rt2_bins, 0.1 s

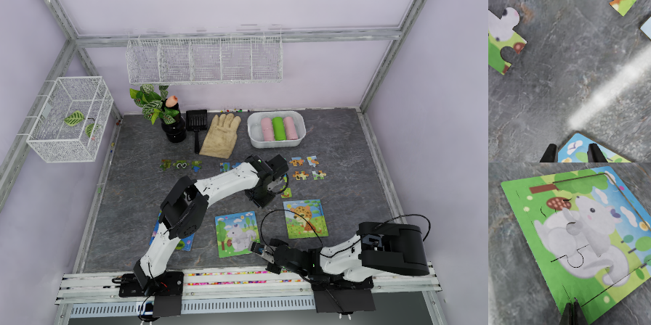R 98 -45 19, 43 67 -60, 90 -36 24, 0. L 266 -51 57, 7 -4 -100, -76 -65 -3, 23. Camera -144 12 970, 53 -1 -85, -3 -100 0

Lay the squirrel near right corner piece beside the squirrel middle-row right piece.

0 128 128 128 128 128 128 255 120 130 128 128 130 142 192
